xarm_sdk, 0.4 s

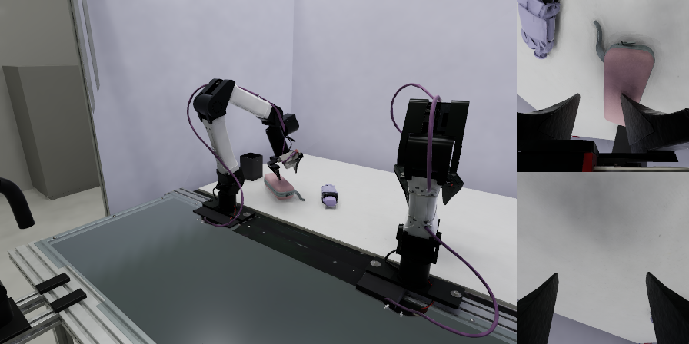R 214 -263 134, 40 21 -89, -66 74 -13, 93. L 259 236 83, 17 -34 -93, -80 50 -33, 66. Camera -708 -440 511, 72 61 -34, 65 -76 0
right.set_servo_cartesian([214.1, -263.3, 133.8, -171.9, 25.8, -134.8])
right.set_gripper_position(850)
left.set_servo_cartesian([258.8, 236.0, 83.5, -160.4, -10.9, -125.9])
left.set_gripper_position(606)

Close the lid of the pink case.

right.set_servo_cartesian([214.2, -263.4, 133.9, -171.9, 25.8, -134.8])
left.set_servo_cartesian([254.8, 239.2, 93.2, -161.9, -11.2, -125.1])
